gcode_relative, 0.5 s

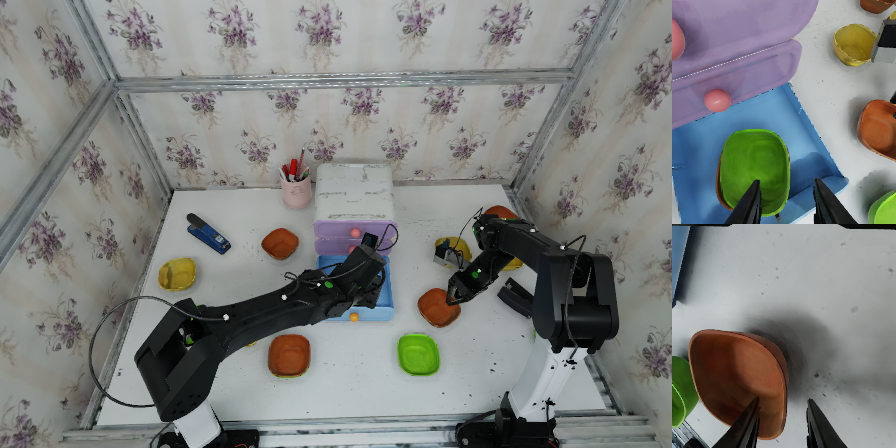R 311 -261 43, -11 35 -93, 55 -76 -35, 37. L 311 -30 139, 60 -35 -72, -44 -89 6, 39. Camera -129 51 877, 64 -2 -77, -3 -100 0

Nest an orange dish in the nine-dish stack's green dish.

T1 G91 G1 X2.3 Y-4.1 Z4.9 A-0.1 B0.3 C-0.8 S0.0
T2 G91 G1 X0.0 Y0.0 Z0.0 A0.0 B0.0 C0.0 S40.4
